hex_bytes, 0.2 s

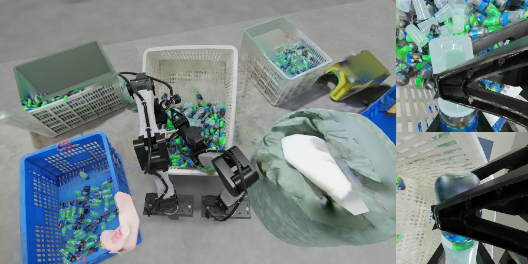R -94 769 540, -52 -6 85, -15 -98 -16, 29. L -143 781 516, 26 96 12, 46 -1 -89, 30. Camera 1304, 2 87 50, 100 -2 0

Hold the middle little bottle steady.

8637F98027FF7F37FFB437F27FF8098047E5801AF0
